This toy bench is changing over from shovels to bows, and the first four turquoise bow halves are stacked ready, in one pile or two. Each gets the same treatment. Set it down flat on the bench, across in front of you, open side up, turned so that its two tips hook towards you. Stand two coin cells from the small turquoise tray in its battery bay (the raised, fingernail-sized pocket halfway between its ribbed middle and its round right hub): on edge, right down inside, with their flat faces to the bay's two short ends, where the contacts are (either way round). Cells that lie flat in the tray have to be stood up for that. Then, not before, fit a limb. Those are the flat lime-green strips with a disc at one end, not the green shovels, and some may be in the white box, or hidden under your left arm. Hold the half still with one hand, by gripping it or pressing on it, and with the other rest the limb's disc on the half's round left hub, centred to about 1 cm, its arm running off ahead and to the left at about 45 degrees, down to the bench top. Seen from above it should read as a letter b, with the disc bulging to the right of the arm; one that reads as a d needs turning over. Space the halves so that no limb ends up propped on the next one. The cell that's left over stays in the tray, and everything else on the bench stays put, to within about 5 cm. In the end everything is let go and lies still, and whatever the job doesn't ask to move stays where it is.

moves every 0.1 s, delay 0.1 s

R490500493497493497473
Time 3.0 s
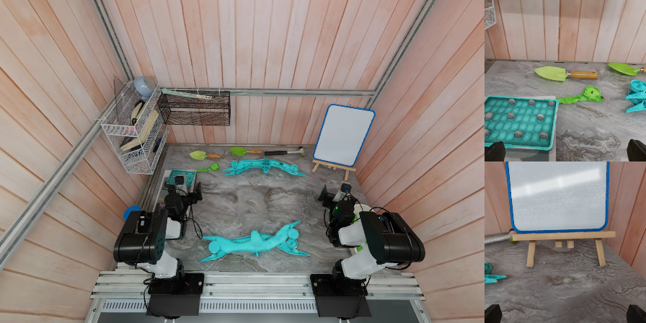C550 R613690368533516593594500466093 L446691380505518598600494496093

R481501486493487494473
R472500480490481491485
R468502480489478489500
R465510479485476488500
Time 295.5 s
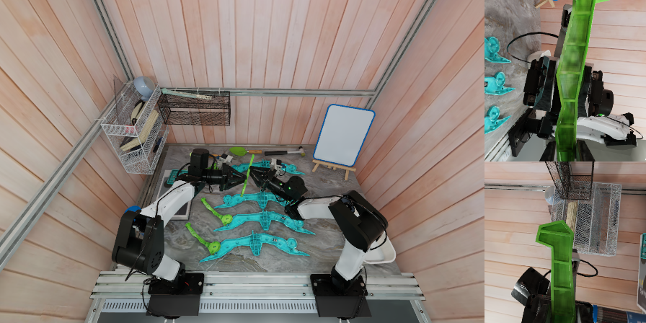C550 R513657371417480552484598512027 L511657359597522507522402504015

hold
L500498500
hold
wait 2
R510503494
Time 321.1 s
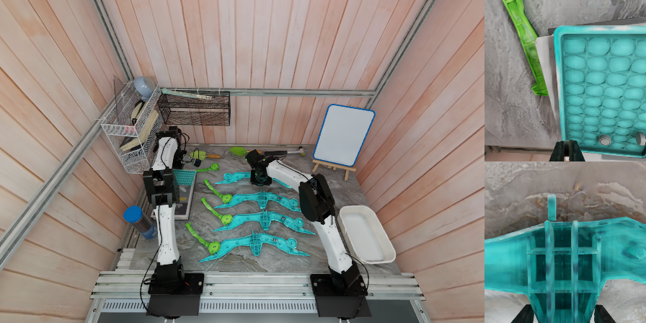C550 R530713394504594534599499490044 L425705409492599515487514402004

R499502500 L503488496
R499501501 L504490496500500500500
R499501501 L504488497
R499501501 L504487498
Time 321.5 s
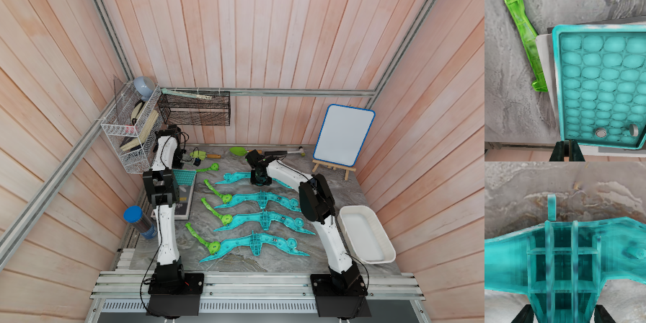C550 R530713394504594534599499490044 L426702408492599515487513402004

R499501501 L503489498
R499501501 L503493498
L503498496
L503498497
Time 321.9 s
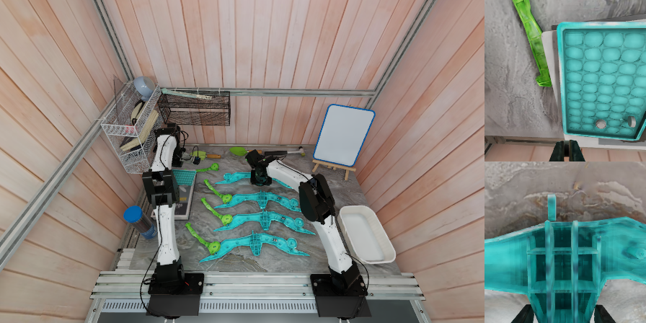C550 R530713394504594534599499490044 L426700409492598516487514402004

L502499498
L502498498
L502499498
R499502500 L501498499
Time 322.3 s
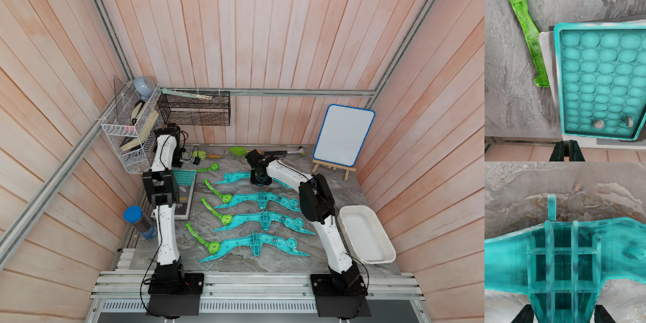C550 R530712394504594534599499490044 L426700408492599515487514402004

R499503499
R500503499
R500503499
R500503499
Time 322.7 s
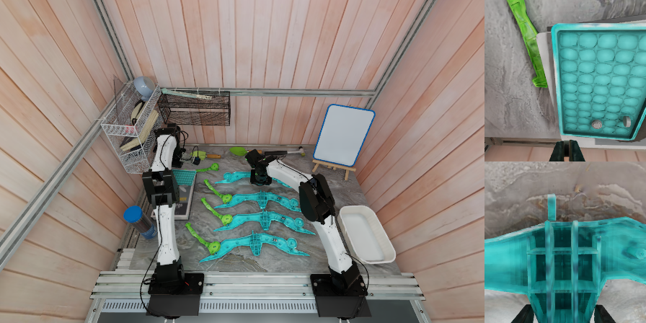C550 R530712394504594534599499490044 L426700408492599514487513402004

R500503499
R500503499
R500502499
R500503499
R500503500
R500503499
R500509499499499499490
R500515499498499498490
R500520499498499497490
R500522499497499497490
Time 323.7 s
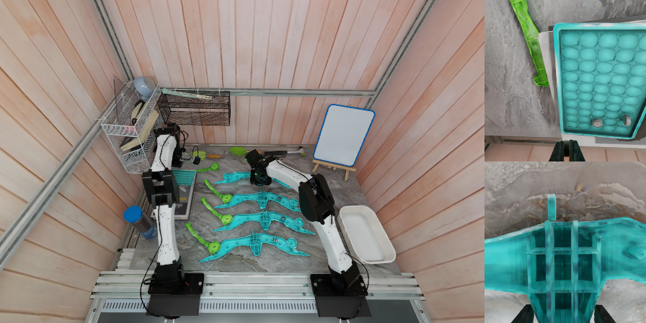C550 R530715394505594533599499490044 L426699408492599515487514402004

R500518500
R499512501
R500509500
R501509499
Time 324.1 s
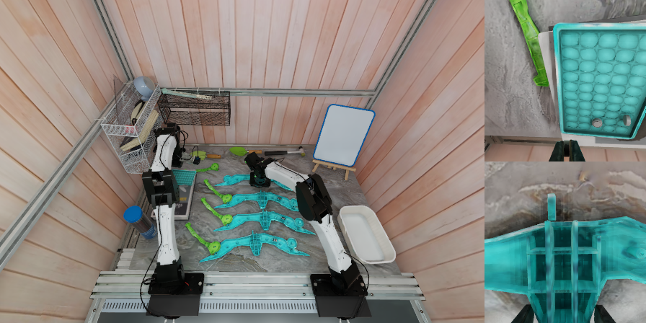C550 R529718394504594533599499490044 L426699408492599515487514402004

R502508498499499498515
R502507498499499498515
R502508498499499498514
R502507498
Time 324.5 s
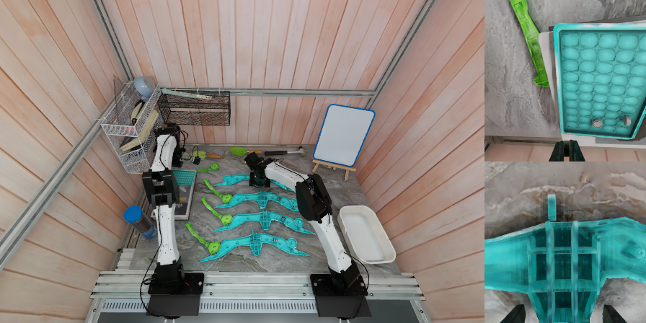C550 R529718395504594533599499490057 L426699408492599515487514402004

R502507498
R503506498
R502504498
R502502499
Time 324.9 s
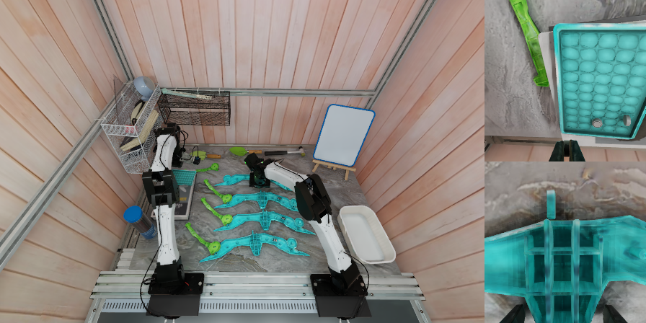C550 R529720394505595532600498491057 L426699408492599515487514402004

R501497499 L515500499502496498500
R501492500 L531499499503492495500
R501489499 L542498498504489493500
R501485500 L548498502506487491500
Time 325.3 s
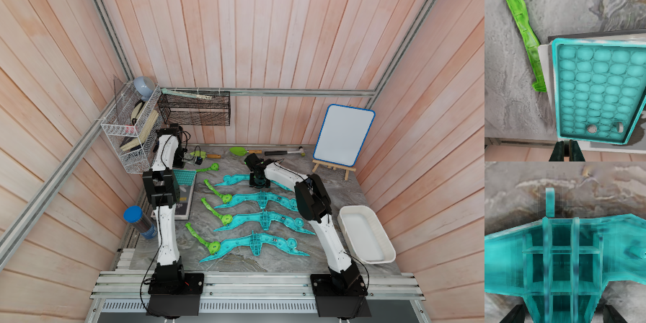C550 R529720394505595532600498491057 L431699406493599515491514401004

R501482500 L547501502505485490500
R500478501 L544503502505484490500
R499465502 L544504502505484489500
R499453503 L545503501505484489500
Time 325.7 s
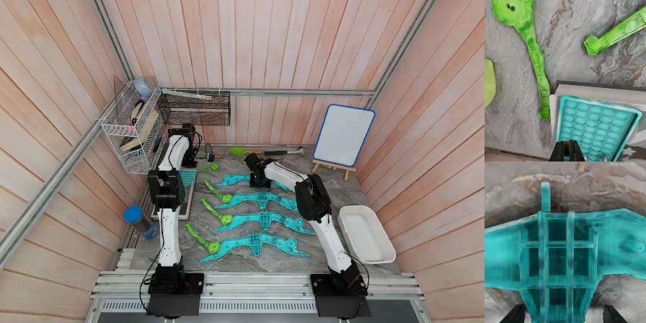C550 R530718393506595530600496491057 L448697405499598519505519402004

R499445503 L545501502505484489500
R513454500502496501500 L545501503505483489500
R527465496502491501500 L546502503505483489500
R538474493502488501500 L545504502505483489500
